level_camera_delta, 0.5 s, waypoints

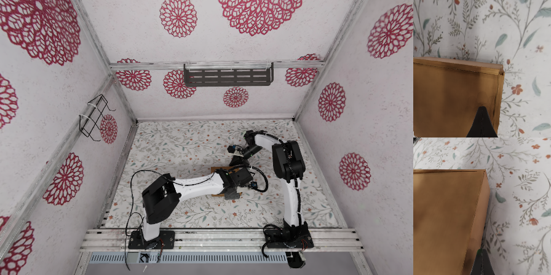R 121 848 488, -73 63 -27, -20 19 96, 0. L 111 817 335, 21 93 31, 6 30 -95, 0. Camera 891, -2 78 63, 100 2 0

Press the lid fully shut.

R499498501502500500500 L500506500
